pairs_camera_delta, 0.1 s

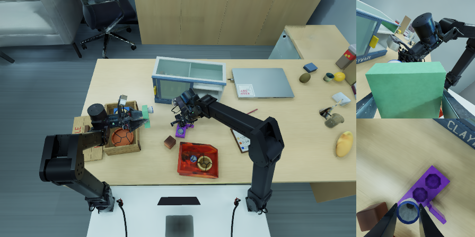R 16 15 914, -35 27 90, 83 -35 43, 30. L -137 -7 800, 98 -14 12, 16 38 -91, 76. Camera 866, 2 -52 -85

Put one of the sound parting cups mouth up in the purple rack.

R: position x=+8 y=-6 z=+14 rotation rx=+5.2 ry=+5.8 rz=-5.8 grip=-13 | L: position x=+0 y=+0 z=+0 grip=-14
